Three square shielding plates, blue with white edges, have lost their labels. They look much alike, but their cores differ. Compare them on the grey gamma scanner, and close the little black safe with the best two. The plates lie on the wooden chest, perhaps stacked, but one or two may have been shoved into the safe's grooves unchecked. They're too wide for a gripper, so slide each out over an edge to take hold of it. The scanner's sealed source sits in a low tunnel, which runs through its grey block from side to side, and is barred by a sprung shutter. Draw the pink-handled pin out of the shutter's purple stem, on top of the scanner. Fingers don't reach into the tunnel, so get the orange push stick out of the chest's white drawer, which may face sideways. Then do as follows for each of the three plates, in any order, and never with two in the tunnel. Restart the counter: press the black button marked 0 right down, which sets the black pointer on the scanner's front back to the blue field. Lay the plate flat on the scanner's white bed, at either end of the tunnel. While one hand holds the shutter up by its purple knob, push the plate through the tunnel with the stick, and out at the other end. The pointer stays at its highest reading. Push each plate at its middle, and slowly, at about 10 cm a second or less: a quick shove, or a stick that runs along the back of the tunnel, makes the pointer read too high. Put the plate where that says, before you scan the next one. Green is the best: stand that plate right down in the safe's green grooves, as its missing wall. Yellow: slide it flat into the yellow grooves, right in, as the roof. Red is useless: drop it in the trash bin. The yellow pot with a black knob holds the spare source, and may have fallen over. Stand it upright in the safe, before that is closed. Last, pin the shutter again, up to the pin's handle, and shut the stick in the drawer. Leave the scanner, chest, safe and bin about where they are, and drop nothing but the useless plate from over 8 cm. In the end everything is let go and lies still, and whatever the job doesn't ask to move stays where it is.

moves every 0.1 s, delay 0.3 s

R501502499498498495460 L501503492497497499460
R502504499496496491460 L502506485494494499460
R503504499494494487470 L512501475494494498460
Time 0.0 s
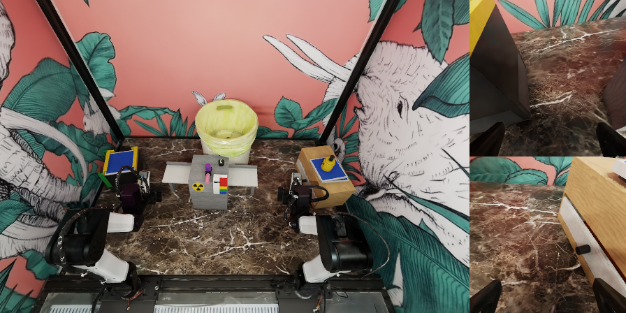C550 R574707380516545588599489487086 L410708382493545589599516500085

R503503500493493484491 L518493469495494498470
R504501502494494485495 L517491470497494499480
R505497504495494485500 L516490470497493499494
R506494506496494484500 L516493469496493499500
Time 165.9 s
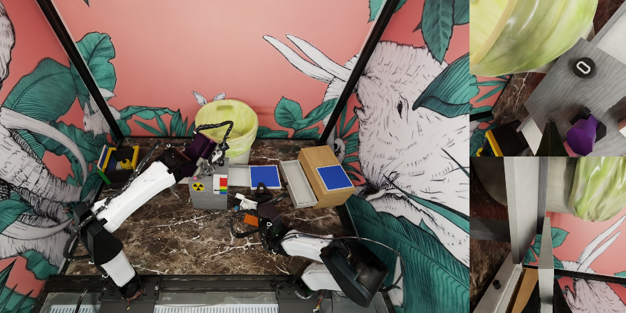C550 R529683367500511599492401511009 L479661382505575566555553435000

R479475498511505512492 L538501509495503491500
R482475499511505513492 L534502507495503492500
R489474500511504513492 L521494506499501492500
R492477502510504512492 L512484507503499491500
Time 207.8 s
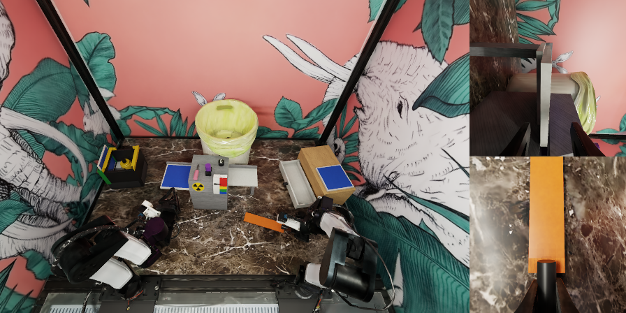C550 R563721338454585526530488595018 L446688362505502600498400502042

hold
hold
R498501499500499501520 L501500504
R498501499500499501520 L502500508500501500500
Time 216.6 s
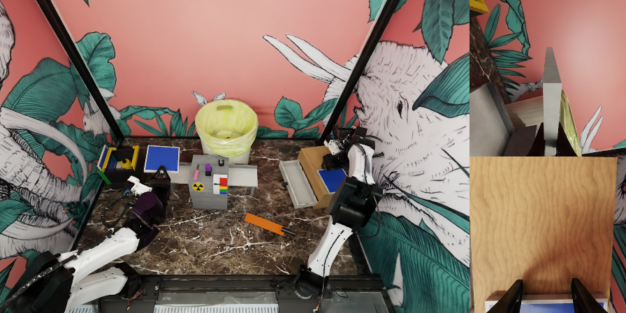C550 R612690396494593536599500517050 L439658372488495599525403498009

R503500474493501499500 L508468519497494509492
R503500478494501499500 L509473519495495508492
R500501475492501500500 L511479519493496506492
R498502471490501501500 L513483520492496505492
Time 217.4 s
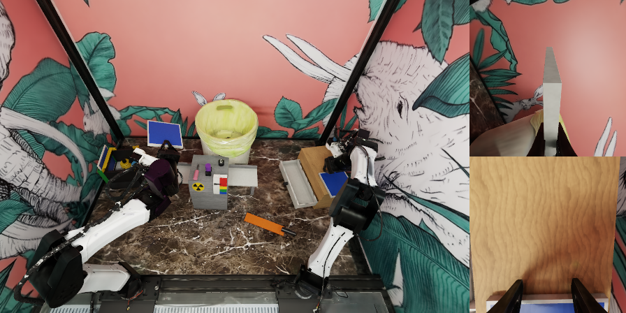C550 R612688391493594532599502517050 L446639388477500597538408509009

R510477501503498493500 L512495510494500499492
R509485493505496491500 L514495511494500498492
R508490486507495489500 L516492512494501497492
R508487478511493486500 L522489516495502495492
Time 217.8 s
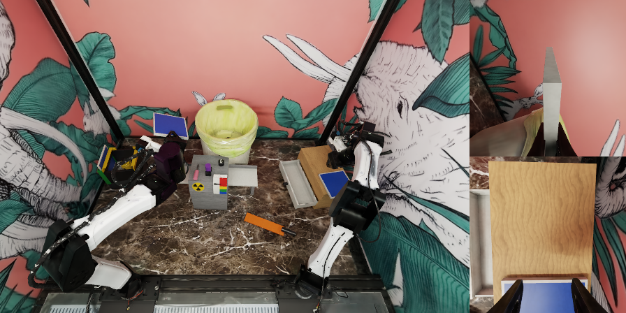C550 R614677393497592538598496518050 L450637394476507597538409516009

R511474477518493482500 L525489516495504493492
R514468477522492479500 L530493516495506492492
R514469479524491477500 L533494516495508491492
R513474480524490477494 L537496515495509489492
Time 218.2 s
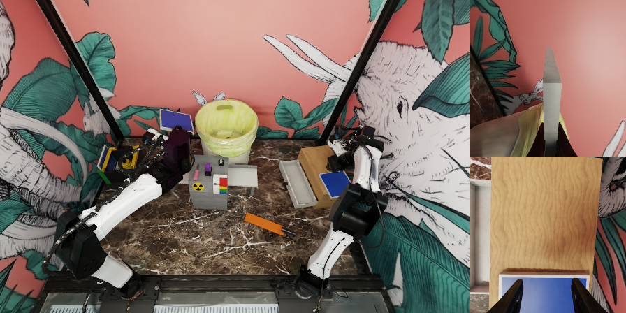C550 R613679386501590543596488523050 L456634400478513597534408520009

R511477481524489478494 L539497515495510488492
R510476481524488478500 L541498514496510487492
R509474481524488477500 L541499514496511487492
R507473481525488477500 L540498514496511488492
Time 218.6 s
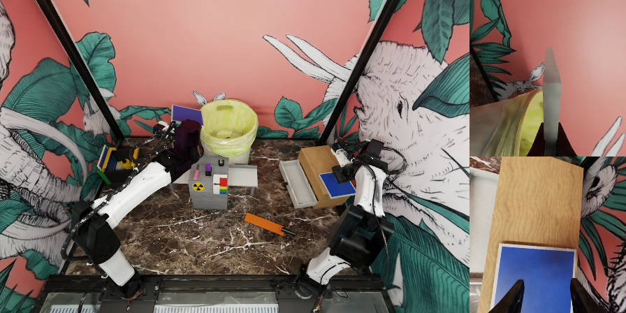C550 R615676377510581558591470526045 L465633406485519597528406522009

R506474480525487476500 L539496514497510488492
R505474479525487476500 L538494513498510488492
R504474479525487476500 L537494512498509488492
R503475480524486475500 L535495511498509489492
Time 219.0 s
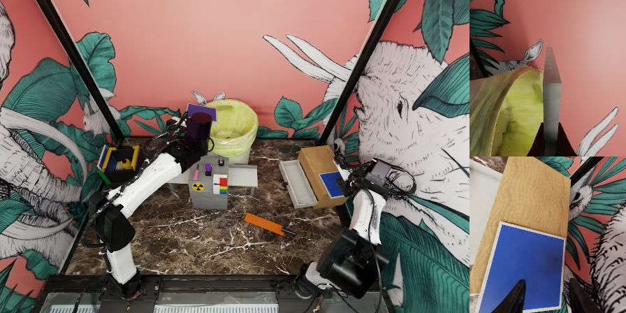C550 R616674369516566574582450527045 L477634412497524597519405524009

R501476481524486474500 L534495510498509489492
R501479482523485474500 L532495510498508490492
R500481482522485473500 L532494510499508490492
R500483484520484472500 L523494505499506492492
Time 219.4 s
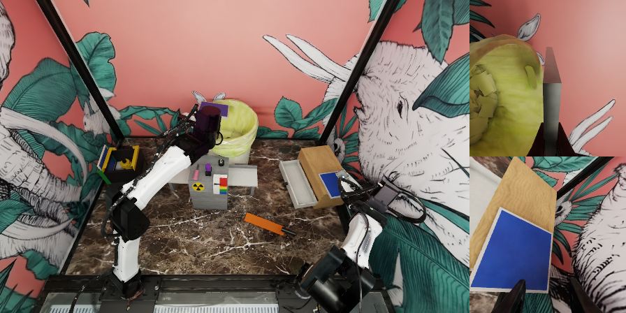C550 R618672361519546587569431521045 L487633417507526596511404525009

R498486485519483471500 L515496500499504495492
R498492487517483471500 L507496497500503497492
R499501488515483473500 L505492497501502498492
R499509491513483475500 L505492497502502498492
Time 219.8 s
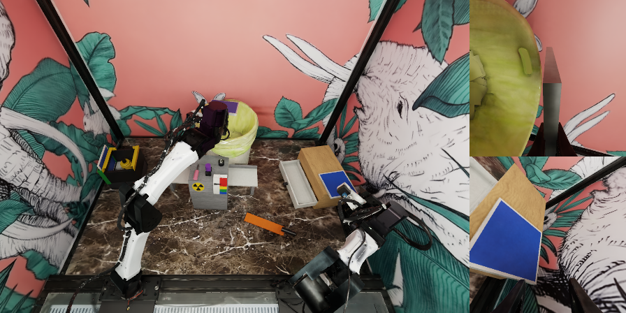C550 R620671355515526595553416515045 L494634420514528595506404527009

R499512492512483475500 L504492497502501498492
R499513493511483475500 L503491498502501498492
R499514493510484476500 L503492498
R499513494510484476500 L501492499
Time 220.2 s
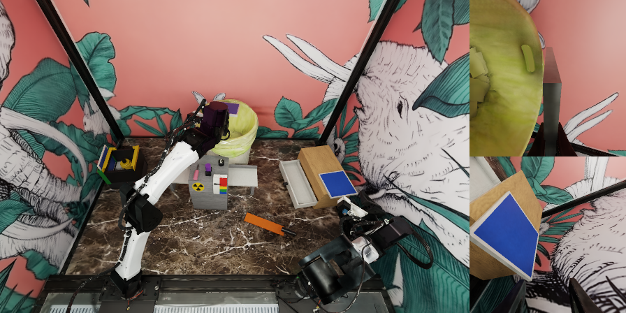C550 R623678352502512599535407511045 L495634419515528595506404528009

R498512495510485476500 L500493500
R497504495508489480500 L500495500
R498499496507492481500 L499495500
R500496497507494483500 L500498500
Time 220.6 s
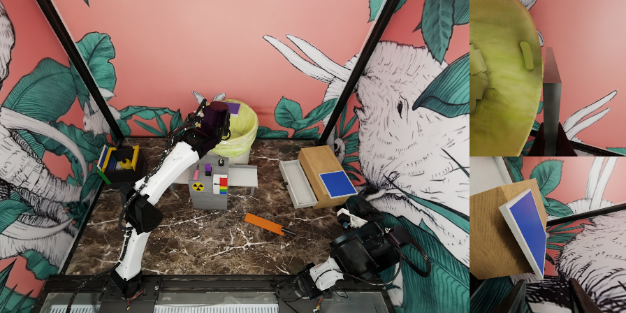C550 R624686351490506599523403508045 L495633419516528595505404527009

R503502497505495486500
R503504497504496490500
R502499499503498492500
R501498502503499493500
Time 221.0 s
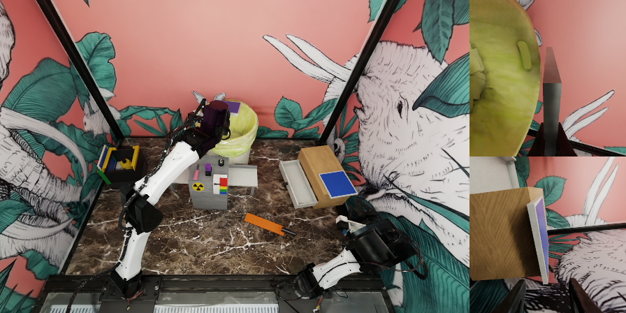C550 R624689351481502598510401504045 L495632419516527595505404526009

R500498504502499495500
R500500506502500497500
R499499505
R500499502
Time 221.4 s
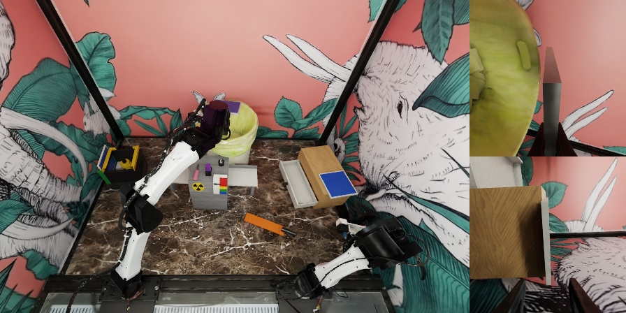C550 R624689352477501597503400501045 L495632419516527595504404526009

R501497500
R502497500
R502498500
R502499499
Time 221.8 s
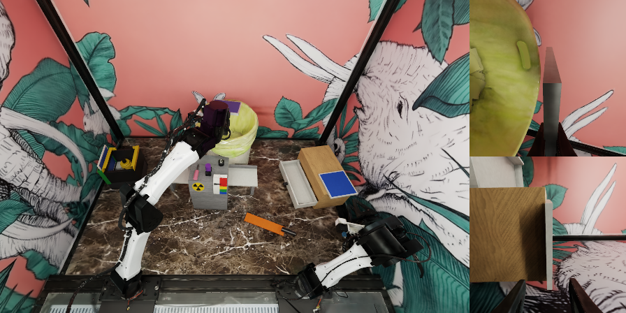C550 R623689353476500597501400501045 L495632419516527595504404526009

R501499499
hold
hold
hold
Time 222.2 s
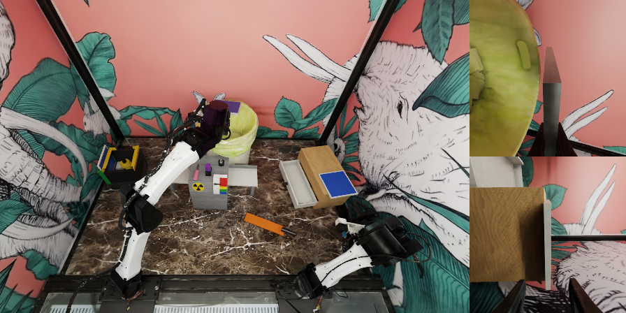C550 R623689353476500597501400500045 L495632419516527595504404526009

hold
hold
hold
hold
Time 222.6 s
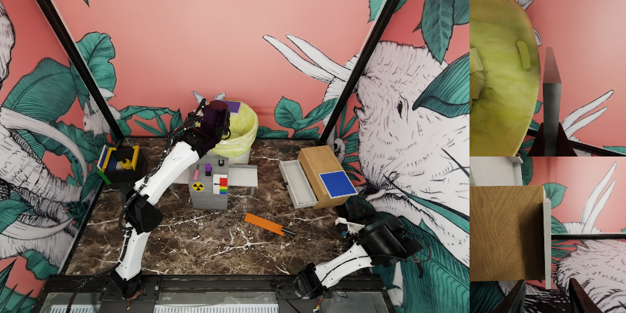C550 R624689353477500597502400501045 L495632419516527595504404526009

hold
R500498506 L499500500500500500540
R500498511500501500500 L499500500500500500540
R498498520 L499501500500500500540
R496497527 L499502500499500501513
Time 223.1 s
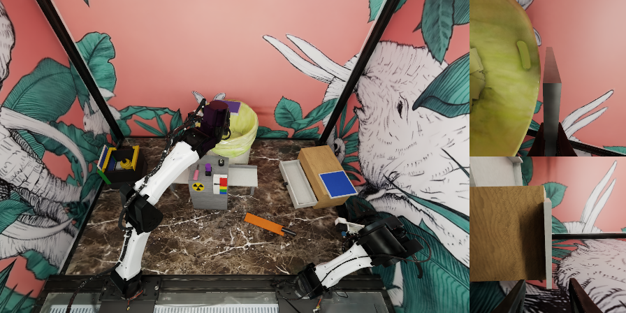C550 R624690353478500597503400501045 L496631419516526595504403526034

R496497529500500498500 L498503500499500501507
R498497527 L498502499
R502497518 L497500495499499502500
R503498510 L496496491
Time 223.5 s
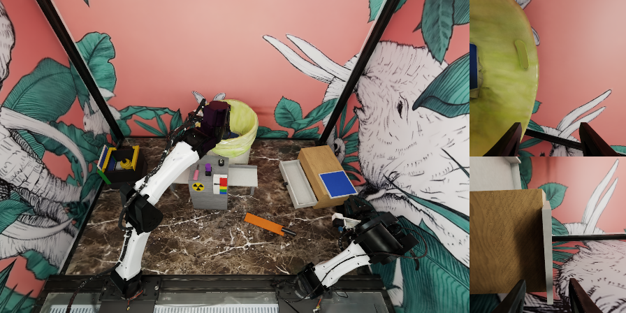C550 R621689360476500597504400501045 L496632419516525595504403525060

R504498505 L496488477501502504500
R503497503 L497482465501505507500
R502496503501499497500 L498480466502505507500
R502496503501499497500 L499486473503508512500
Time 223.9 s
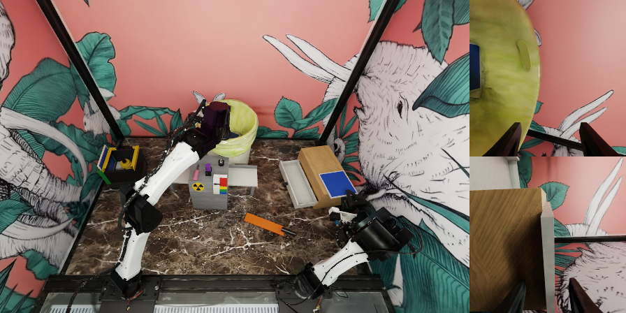C550 R621690363478501598504400502045 L495632416516527595506404527060

R501497503 L498504480502510518500
R499498502 L500520484500513524500
L504522485500515526500
L504516485501516526500
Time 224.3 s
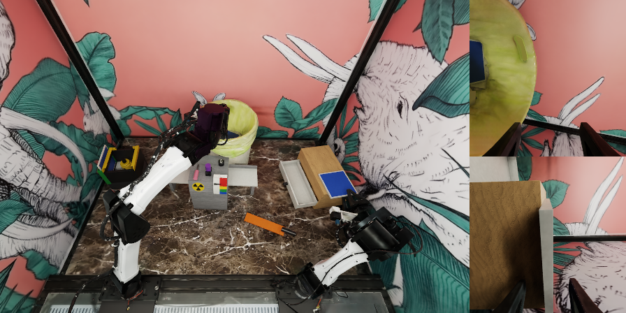C550 R622689364478501598502400501045 L494626407520526594514404523060

L503512483502517525500
L503510481503517525460
L503512481502517525460
L504514481502518526460
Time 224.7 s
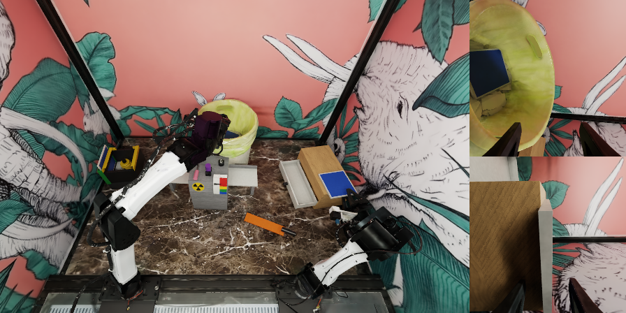C550 R621689364478501597501400501045 L494634402525533591540411522060

L504517481501518526479
L503520479500518527493
L503520479500518527500
L503520479500518527500
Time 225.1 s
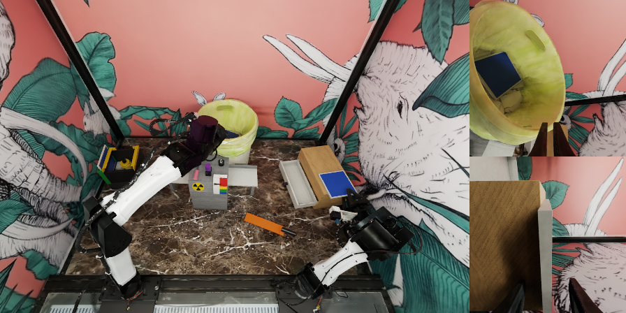C550 R621689364478501597501400501045 L493636396531537587561422512000

L503520480500518528500
L502521482500518527500
L501521483500518527500
L500521485499518527500
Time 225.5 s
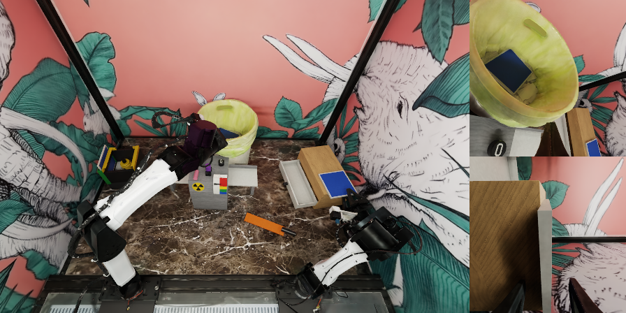C550 R621689364478501597501400501045 L493640391535544583578438501000

L501520487499517527500
L501519489499517526500
L502516491500518525500
L503515495500518525500
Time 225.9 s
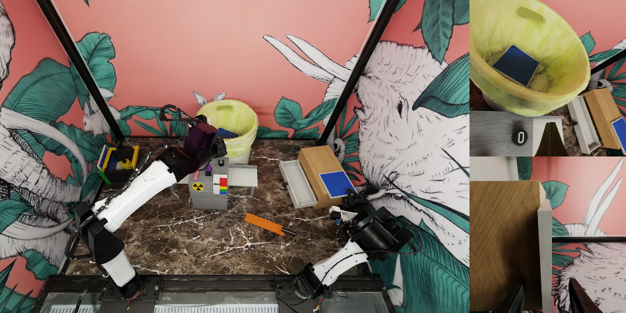C550 R621689364478501597501400501045 L492646387535554577591461486000

L503518498500518526500
L504521501499517526500
L503527502498517527500
L503528502498517528500
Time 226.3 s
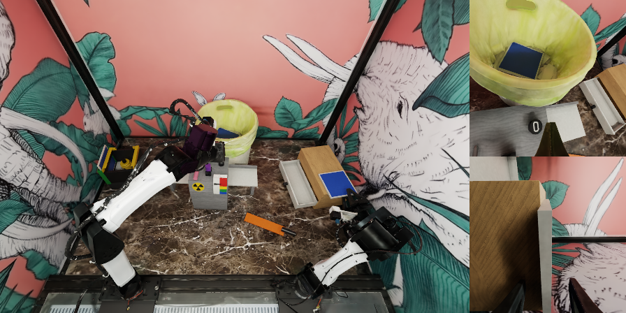C550 R621689364478501597501400501045 L492646385535558573594478473000

L502528502498517528500
L501526502498517528500
L501525502498517528500
L500525502498517528500
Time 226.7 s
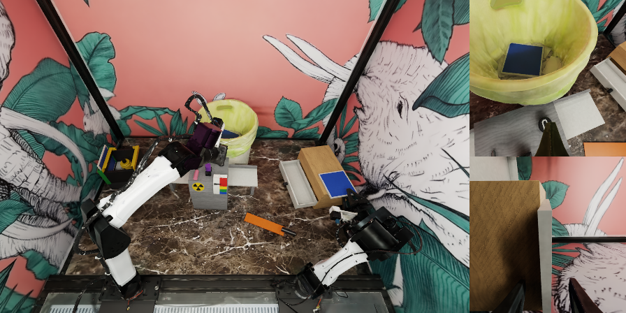C550 R621689364478501597501400501045 L492650385531565569591500459000

L499526502498516528500
L499523501498512522500
L499523501498511521500
L499521501498511521500
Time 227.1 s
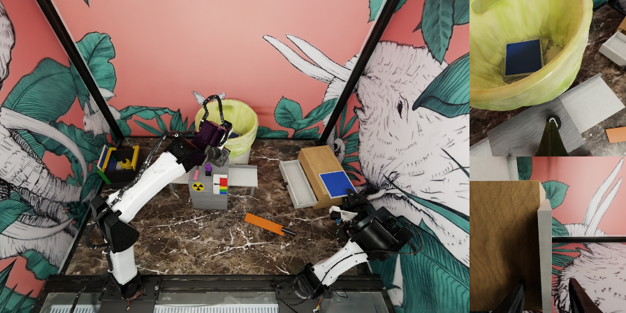C550 R621689364478501597501400501045 L492654386526571565582519446000

L500519502498510519500
L501520503498511520500
L501522502498511520500
L501521503498509518500
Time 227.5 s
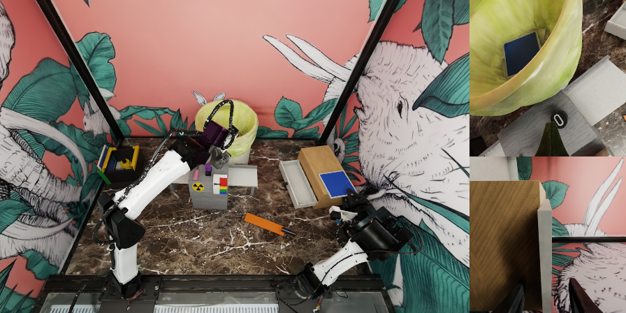C550 R621689364478501597501400501045 L492656386520575563571533438000

L500519502498507514500
L500516502498504510500
L500513501498502507500
L501513502498501505500
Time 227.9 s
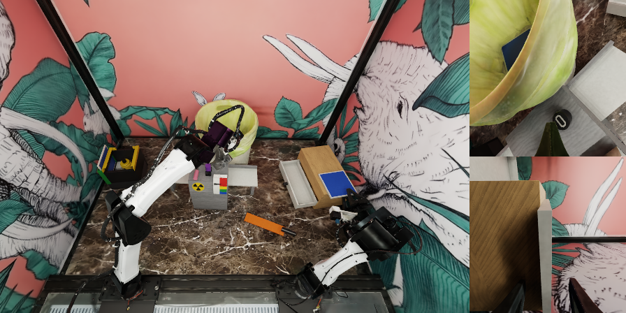C550 R621689364478501597501400501045 L493659386516577562561541433000

L501512502498501504500
L501512502498501504500
L501511501498501504500
L501509501498500503500
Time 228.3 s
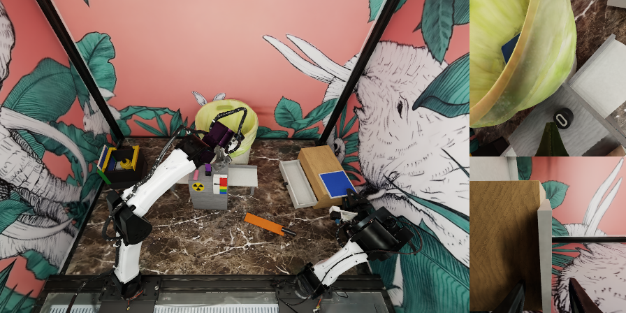C550 R621689364478501597501400501045 L492659386515577562559543432000

L501504500
hold
L500497500
L499498500
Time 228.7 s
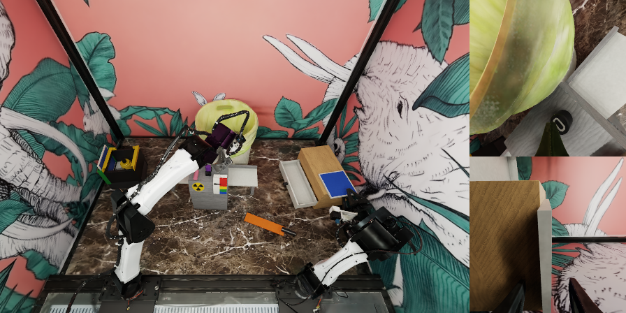C550 R621689364478501597501400501045 L492663387512579560557544431000

hold
hold
hold
R500500500500500500460 L502500503501500498500
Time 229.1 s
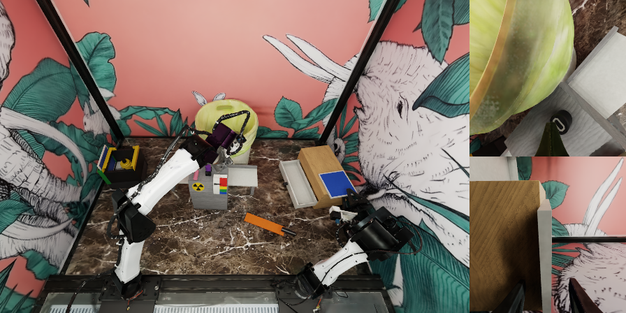C550 R621689364478501597501400501045 L493662387512579560557544431000

R500500500500500500460 L505501505503500496500
R500500500500500500477 L505510505503500497500
R500501500500500501494 L504518504502500497500
R500502500499499501494 L502519502503500497500
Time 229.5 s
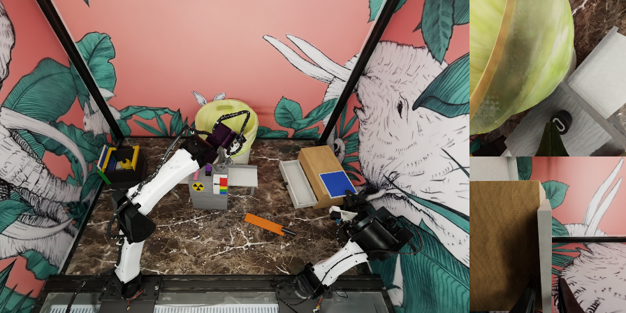C550 R621689364478500597501400501007 L493662387513579560557544431000

R500503500499499502494 L501516501504500496500
R500502499498499503494 L499523499501500498500
R500500498497499505494 L497533497498501501500
R501487496498500504494 L497533497496501503500
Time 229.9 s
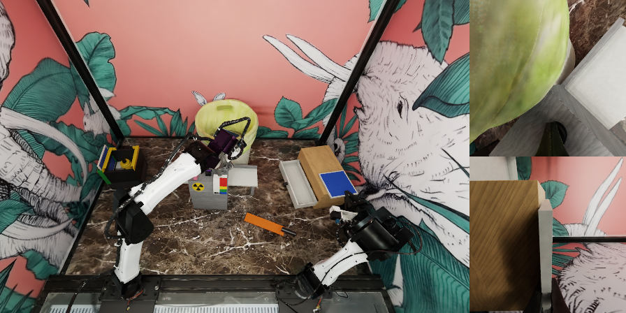C550 R621689364478501597502400501007 L493669387513578562558544432000

R502474493499501503494 L497533495494501504500
R496468493500502501494 L495534492491501506500
R490468494499503502494 L492537488489502508500
R485475495498504504494 L490530486487502509500
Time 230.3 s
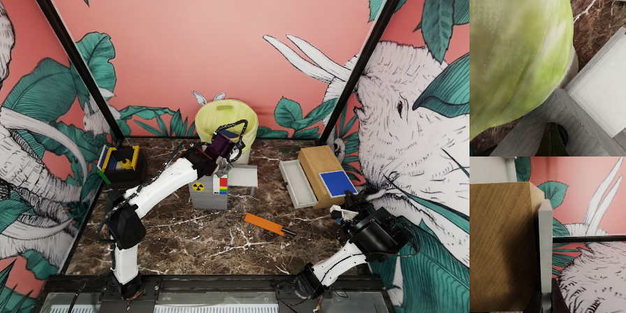C550 R621683364477501597503400502007 L494669388515573567560547435000

R481482496497504506494 L488523483486502510500
R479489499497504506494 L491508486487502508500
R480493500497505506494 L494494489489501505500
R485497500497505506494 L497488492492501503500
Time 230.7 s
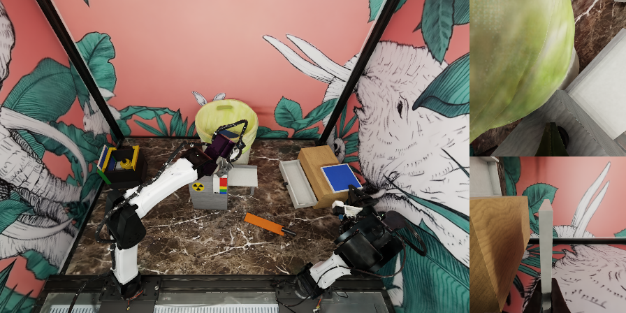C550 R616672362478500598500400500007 L493669388514574566560547435000

R485496500498506505494 L499481492495501497500
R483495500498506504494 L501476493498500492500
R485496500499506504494 L502477494499500491500
R483493500500506501494 L498471488501499485500
